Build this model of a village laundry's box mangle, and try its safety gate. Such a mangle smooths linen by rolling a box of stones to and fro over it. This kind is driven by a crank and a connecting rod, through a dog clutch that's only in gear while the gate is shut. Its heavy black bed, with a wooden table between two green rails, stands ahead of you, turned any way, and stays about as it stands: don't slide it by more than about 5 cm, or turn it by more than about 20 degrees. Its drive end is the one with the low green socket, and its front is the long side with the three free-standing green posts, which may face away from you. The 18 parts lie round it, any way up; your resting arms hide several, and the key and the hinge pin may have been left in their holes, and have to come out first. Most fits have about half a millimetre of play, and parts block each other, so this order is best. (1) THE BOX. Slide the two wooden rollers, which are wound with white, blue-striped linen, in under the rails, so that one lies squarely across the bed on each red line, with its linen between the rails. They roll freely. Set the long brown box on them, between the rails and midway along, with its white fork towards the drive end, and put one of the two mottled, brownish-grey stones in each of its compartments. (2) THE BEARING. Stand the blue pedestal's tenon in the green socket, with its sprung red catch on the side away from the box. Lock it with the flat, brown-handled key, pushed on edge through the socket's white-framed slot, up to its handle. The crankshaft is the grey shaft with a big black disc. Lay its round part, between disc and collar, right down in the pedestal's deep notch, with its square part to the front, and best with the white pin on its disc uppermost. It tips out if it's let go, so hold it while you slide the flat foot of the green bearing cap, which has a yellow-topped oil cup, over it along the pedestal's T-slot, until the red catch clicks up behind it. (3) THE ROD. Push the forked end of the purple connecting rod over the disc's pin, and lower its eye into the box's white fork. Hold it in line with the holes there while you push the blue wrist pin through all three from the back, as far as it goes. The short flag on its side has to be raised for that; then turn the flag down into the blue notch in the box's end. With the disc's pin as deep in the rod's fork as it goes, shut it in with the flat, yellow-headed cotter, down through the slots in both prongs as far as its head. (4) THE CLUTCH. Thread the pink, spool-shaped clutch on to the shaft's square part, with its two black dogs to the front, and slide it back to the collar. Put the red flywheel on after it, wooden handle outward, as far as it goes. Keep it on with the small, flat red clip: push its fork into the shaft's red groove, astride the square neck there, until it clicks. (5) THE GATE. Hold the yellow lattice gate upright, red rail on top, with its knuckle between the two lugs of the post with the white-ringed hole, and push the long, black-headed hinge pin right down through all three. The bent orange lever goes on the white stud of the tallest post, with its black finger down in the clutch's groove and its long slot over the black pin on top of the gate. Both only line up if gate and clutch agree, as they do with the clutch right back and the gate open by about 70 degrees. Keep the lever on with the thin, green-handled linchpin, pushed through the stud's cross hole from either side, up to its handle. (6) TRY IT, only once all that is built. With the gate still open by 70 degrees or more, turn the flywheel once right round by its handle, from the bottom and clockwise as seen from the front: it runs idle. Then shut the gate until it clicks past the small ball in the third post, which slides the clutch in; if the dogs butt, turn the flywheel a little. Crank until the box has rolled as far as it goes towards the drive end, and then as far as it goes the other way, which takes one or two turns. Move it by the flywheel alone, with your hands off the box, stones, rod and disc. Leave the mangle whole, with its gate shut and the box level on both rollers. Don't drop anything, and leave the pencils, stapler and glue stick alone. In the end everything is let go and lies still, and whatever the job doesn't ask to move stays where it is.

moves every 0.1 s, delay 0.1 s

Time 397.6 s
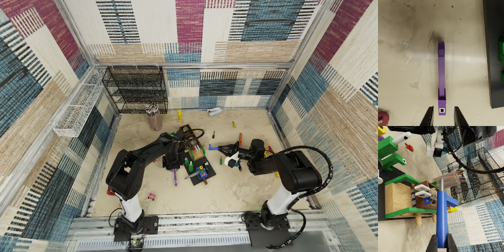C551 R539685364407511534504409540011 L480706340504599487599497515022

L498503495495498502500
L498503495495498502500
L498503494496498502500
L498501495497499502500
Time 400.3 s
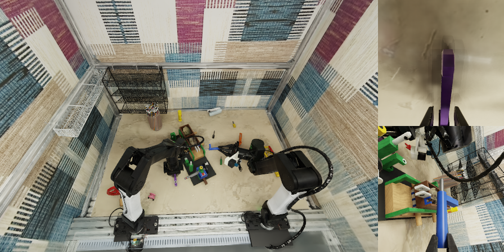C551 R539685364407511534504409540011 L480718337503599484598499518022

L500505496
L500504496
L501502498
L501501500
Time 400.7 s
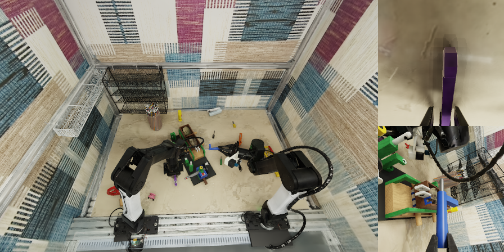C551 R539685364407511534504409540011 L480719336503598483599500517022

hold
hold
hold
hold
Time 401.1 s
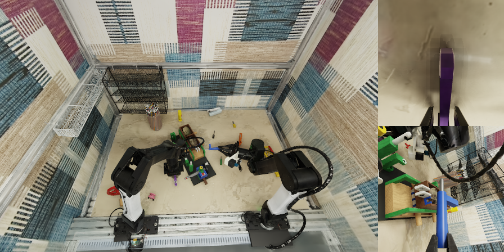C551 R539685364407511534504409540011 L481719336504599483599499517022

L499500500499500501478
L499500500499500501478
L499500500499500501493
L499500500499500501494
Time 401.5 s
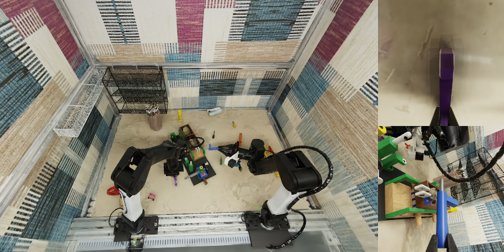C551 R539685364407511534504409540011 L481719336504599483599499517007

L499500500499500501494
L499500500499500501494
L498493497
L496487495498500502494
L496481495
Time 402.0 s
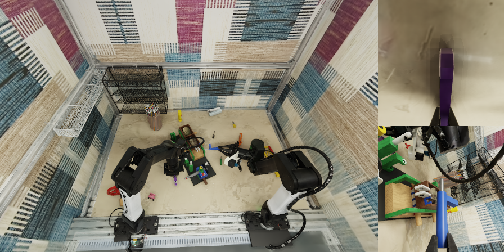C551 R539685364407511534504409540011 L480719335503598482599500517007

L498475497
L501472502502500499494
L503471505504500497494
L503475505504500497494
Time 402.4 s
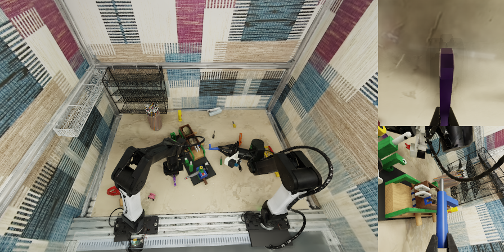C551 R539685364407511534504409540011 L480714335501598479599503517008

L502481504504500497494
L501486503503500498494
L501488502503500498494
L502488502504500498494
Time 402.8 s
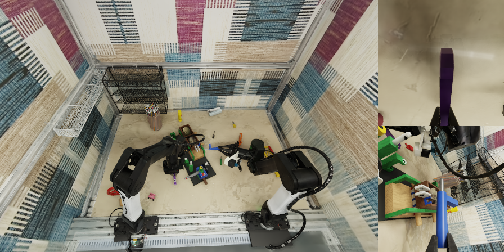C551 R539685364407511534504409540011 L480713335501598479599502517008

L502488503504500498494
L502489503504500498494
L501493502
L501498502
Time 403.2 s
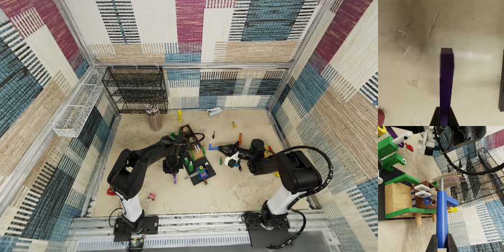C551 R539685364407511534504409540011 L480710335503598483599500517008

hold
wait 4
R505504508494505499490 L499492499498499502494
R510508515488510498490 L498483498497498503494
R515510522482514498490 L500470500498497505493
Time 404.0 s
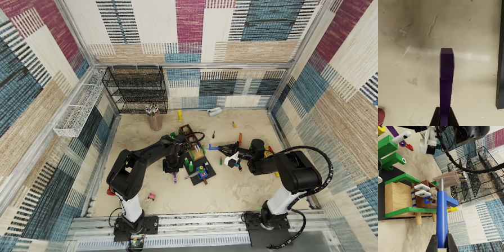C551 R540686365408513536504410543011 L481707336504598483598499518008

R518510527479517497490 L500464500499496506494
R519509526480517497490 L504462505502495506494
R518509522481516497490 L506463509504494506493
R517509518483514497490 L507466512505493506494
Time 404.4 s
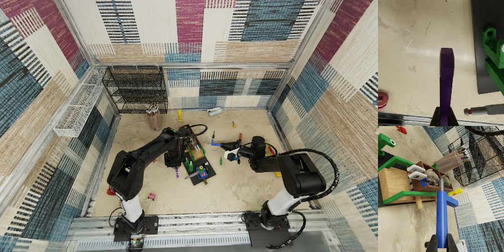C551 R545687372415522547509417555011 L485694340503599488598500522008

R517508516483514498490 L511474516507492506494
R517506515485513498490 L515482520508490506494
R517505514485513498490 L518488523509490506493
R513504511489509498490 L512495517507492506493
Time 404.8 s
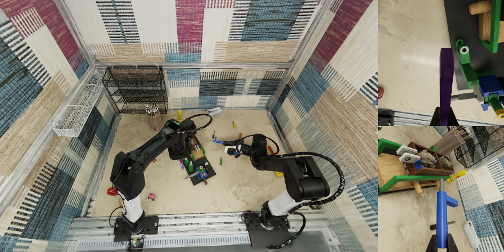C551 R550689376422530554515424564011 L492684347503600499596498528008

R513504510489510498490 L516499519508491505493
R515503509488510498490 L520502521509490504494
R517502510488512498490 L529502528511489503493
R520500510487513498490 L534510528511490503494
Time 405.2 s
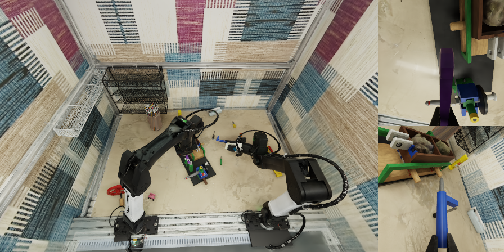C551 R554690378428538558520430569011 L499681352501600508593496535008

R521501508487513497490 L535517527511490503493
R520502506486513497490 L533522525509490503493
R523502504485514497490 L530531521507491504493
R525503503484516497490 L528536518506493504493
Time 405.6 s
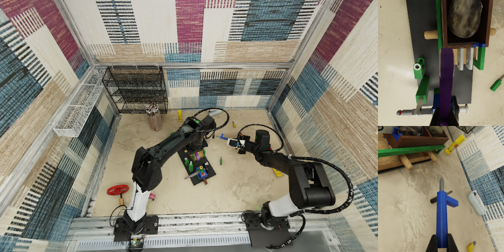C551 R559689380437546563527437573011 L511685358498599516591495542008

R522503501486513497490 L520532513505495504493
R524502499485515497490 L514529509503497503494
R526502496484516496490 L510525507502498503493
R531500493483518495490 L506518507502499502493
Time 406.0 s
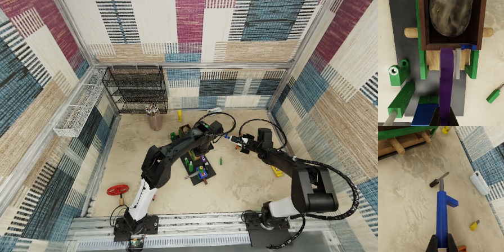C551 R566690380448556564535446576011 L516693359495598517589497545008

R533499490482519495490 L504515506502500503493
R534499485481520494490 L503512506502500502493
R535500481480520494490 L501510506
R535500476480520493490 L501510506
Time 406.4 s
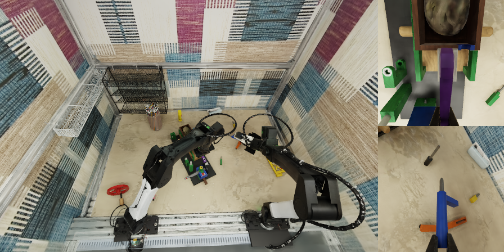C551 R575688378462567564545453576011 L517695359495598517589497545008

R535499473480520493490 L501510506
R535498468480520493490 L500510504
R535496464480520493490 L500507503
R533495461481519492490 L499503501
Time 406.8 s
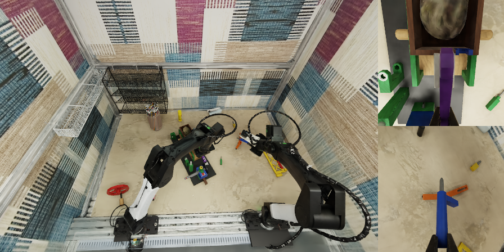C551 R585687372479579558557461573011 L517697360494598518589497545008

R530494461482517492490
R523495467485514494490
R520495471487512495490 L499501498
R516495475490510496490 L499501498
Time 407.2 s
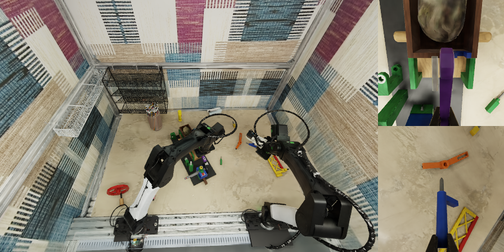C551 R594684362495587548566467567011 L517697361493598519589497545008

R514493478492508496490 L499501498
R512492481493507497490
R510492485494506497490
R508493488495505498490
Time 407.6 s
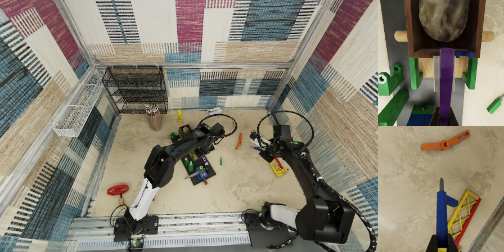C551 R597683356502590543570468564011 L517698361493598518589498545008

R506493491497504499490
R505490493499503499490
R505488495
R505488497500502499490
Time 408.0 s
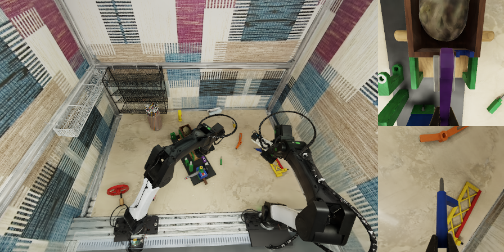C551 R599681354504591542571468563011 L517698361493598518589498545008

R504491497
R502494497
R501495497
R501495498
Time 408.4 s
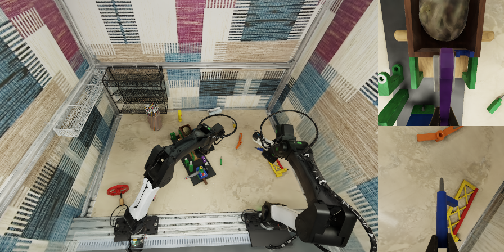C551 R599680354505591542571467562011 L517698361493598518589498545008

R501495499
R501495499
R501496499
R501499499
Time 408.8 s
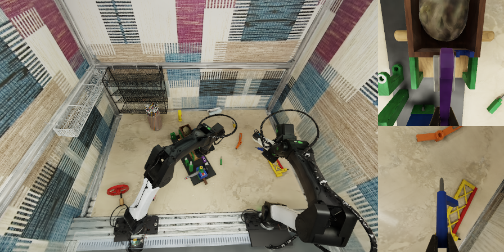C551 R600679354505591542572467562011 L517698361493598518589498545008

hold
hold
hold
hold
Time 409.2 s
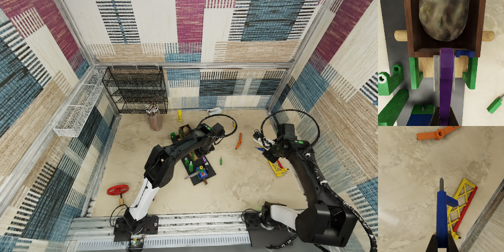C551 R600679354505591541572468562011 L517698361493598518589498545008

hold
R491500513504493502490
R482500526508486505490
R482499526508487505490
R477500532510483506490
R472500536512479506490
R466502541513475507490
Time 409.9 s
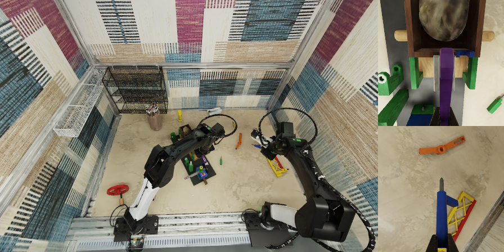C551 R596680361496588547566467568011 L517698361493598518589498545008

R463503542514473507490
R462503541515473507490
R461501539516473507490
R461501536516472507490
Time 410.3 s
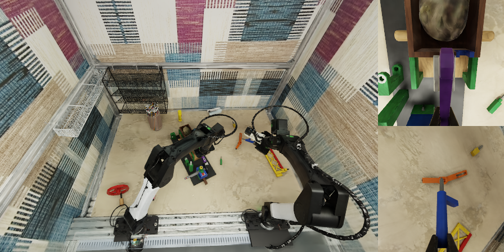C551 R587682372479583552552464577011 L517698361493598518589498545008

R461502533516472507490
R461501530517472507490
R460500528518473507490
R460499525519473507490
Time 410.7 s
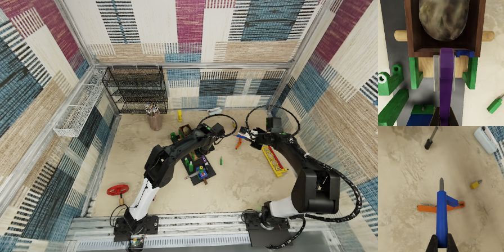C551 R579685380464576554538459583011 L517698361493598518589498545007

R460500522518473507490
R461501518518473507490
R461502515518473507490
R462501512519473507490
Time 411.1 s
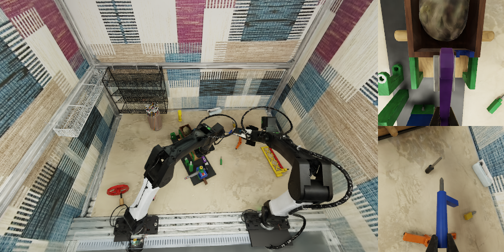C551 R569687388446565554521448583011 L517698361493598518589498545007

R462500510520474507490
R463501507520474507490
R463502504520474507490
R465503500520474507490
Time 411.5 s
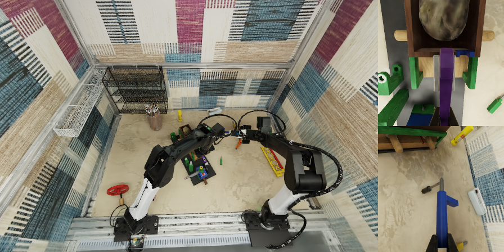C551 R560688392432553550507436576011 L517698360493598518589498545007

R466503498520475507490
R467503495521475507490
R468504492521475507490
R469506489521476507490
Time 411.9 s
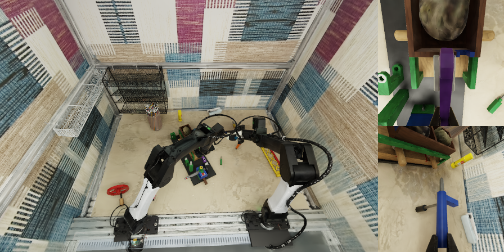C551 R553689393420541543496424565011 L517698360493598518589498545007

R471507487520476507490
R472508484520476508490
R473509481520476508490
R475509479521477508490
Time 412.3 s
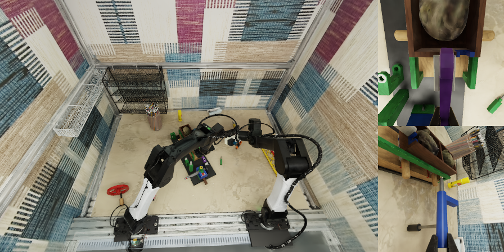C551 R546692392410530533489413549011 L517698360493598518589498545007

R476508477521477508490
R477510475520478508490
R479511475518480508490
R483510477514483507490
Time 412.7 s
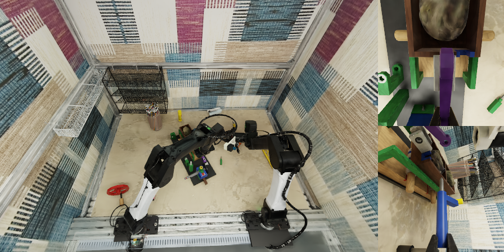C551 R540694389404519521488405530011 L517698360493598518589498545007

R486509478510487505490
R489509480506490504490
R489511481503492503490
R490514482501493502490
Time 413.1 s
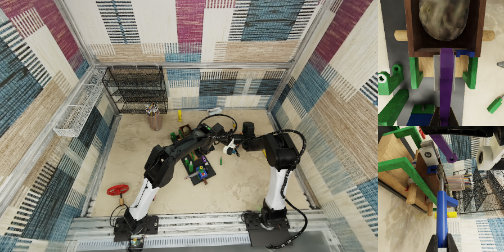C551 R537694386402513514490403520011 L517698360493598518589498545007

R490515482499493502490
R491515482499493502490
R492514483499494502490
R493513484498495501490
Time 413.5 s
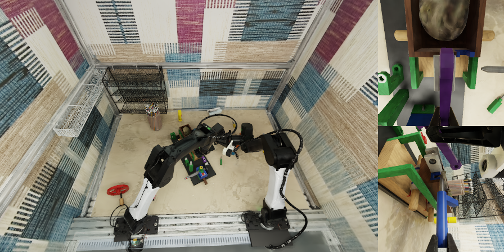C551 R536696384401512512490402518011 L517698360493598518589498545007

R495511486498496501490
R495510487497496501490
R496510487497496501490
R496510487497496501490
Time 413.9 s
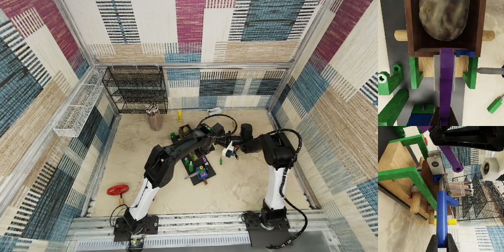C551 R535696383401512510490402517011 L517698360493598518589498545007

R496509489497497500490
R498505493
R499502497
hold
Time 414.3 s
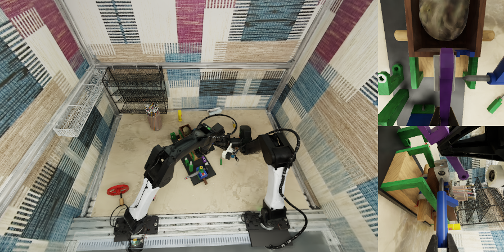C551 R534698381401512508490402519011 L517698360493598518589498545007

hold
hold
hold
hold
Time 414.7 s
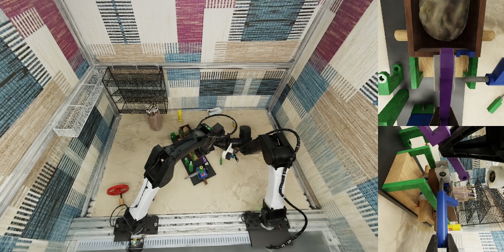C551 R534699380401512507490402520011 L517698360493598518589498545007

hold
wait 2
L500499499502500501494
L499500498504500502494
L500500498504500502494
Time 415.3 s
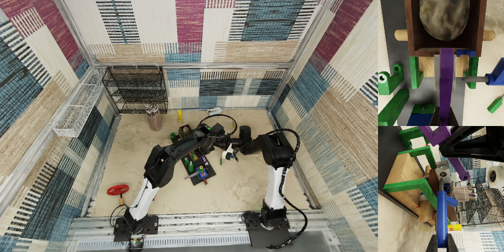C551 R534699380401512507490403520011 L516698359492598518589499545007

L501498502505499501494
L500498505504499501494
L499499506503499501494
L499499506503499501494
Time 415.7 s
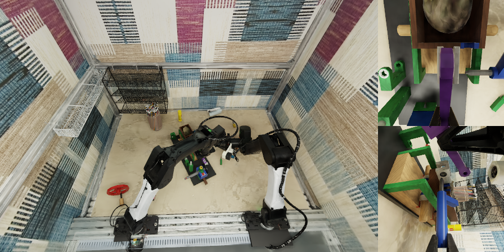C551 R534699380401512507490403520011 L517698358491598519590499545007

L500499506503499501494
L500499505
L501499504
L502500503
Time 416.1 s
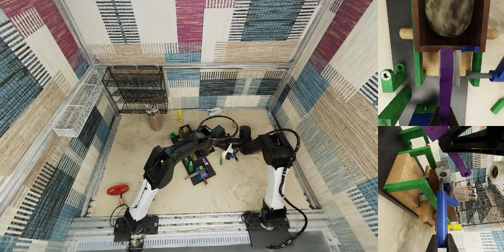C551 R534699380401512507490403520011 L516697359490597521589499545007

L502500503
L502500502
L502500501
hold
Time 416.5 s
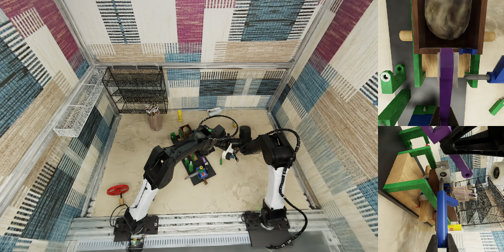C551 R534699380401512507490403520011 L516697360491597522589498545007

hold
L500502500
L500502500
L500503500
L500503500
L500503499
L500504499
L500504499
L500504499
L500504499
L500504498
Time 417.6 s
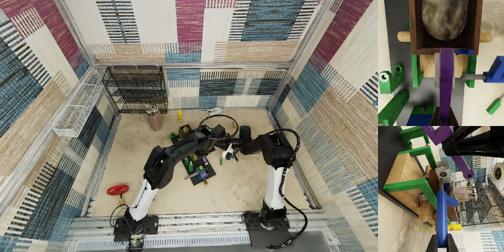C551 R534699380401512507490403520011 L517697360491597523589497545007

L499504498
L499504498
L499504498
L499503498
L499503498
L499502499
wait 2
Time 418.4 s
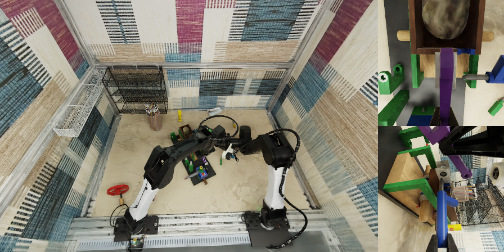C551 R534699380401512507490403520011 L517698360491597522589498545007

hold
L501500498
L502501497
L502502495
L502502494
L501501496
L501499498
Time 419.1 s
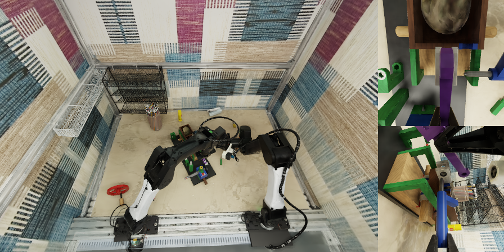C551 R534699380401512507490403520011 L517699359490597522589499545008

L500498498
L500497498
L500497498
L500497498
L500497498
L500497498
L500497498
L500498498
L500498498
L500498498
L500497498
L500497498
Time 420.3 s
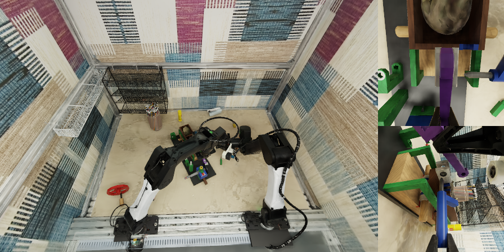C551 R534699380401512507490403520011 L517699359490597522589499546007

L500497498
L499497499
L498497501
L498497502
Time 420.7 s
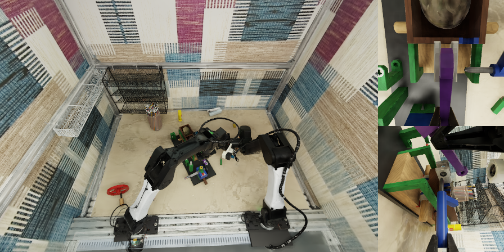C551 R534699380401512507490403520011 L518699358490597522589499545007

L498497502
L498498503
L500498501
L501498499
L501499498
L501499497
L502501496
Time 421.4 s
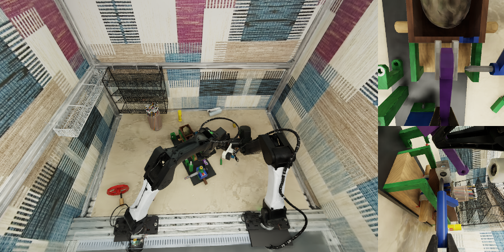C551 R534699380401512507490403520011 L518699357491597522589499545007

L503502494
L503502495
L503502495
L502502496
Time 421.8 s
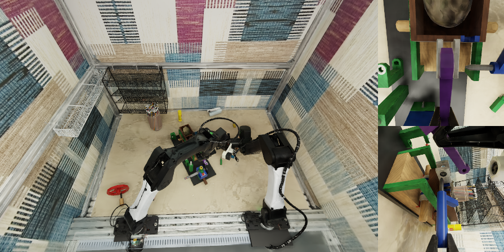C551 R534699380401512507490403520011 L518699357491597522589498546007

L501502497
L501502498
L501502499
hold
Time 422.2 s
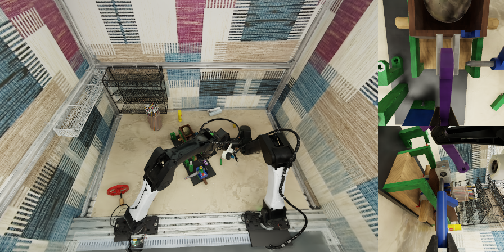C551 R534699380401512507490403520011 L518699356491597522589498545007

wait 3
L500500501502500501494
L501499501504500501494
L502500499504501501494
L502500497
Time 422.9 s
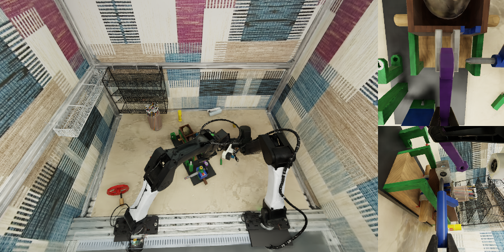C551 R534699380401512507490403520011 L519700355490597523589499545007

L501498499
L501498499501500500494
L500498499
L500498500
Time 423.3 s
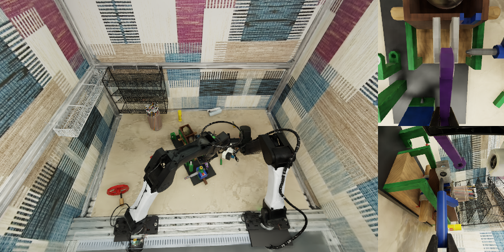C551 R534699380401512507490403520011 L520700354490597523590498544007

L500498500
L500498501
L499497501
L499497501
L499498501
L500498501
L500498501
L500498501
L500498501
L500498501
L500499501
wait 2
L500500499496500498494
L500502498492501496494
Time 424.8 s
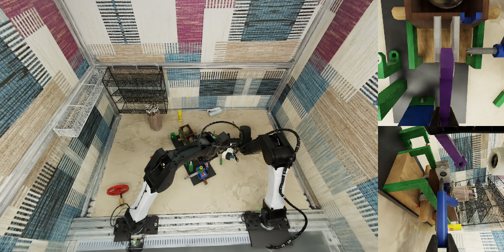C551 R534699380401512507490403520011 L520700354490597524590498544007

L501503497489501495494
L501503498487501494494
L501503501488501494494
L501506503489500495494
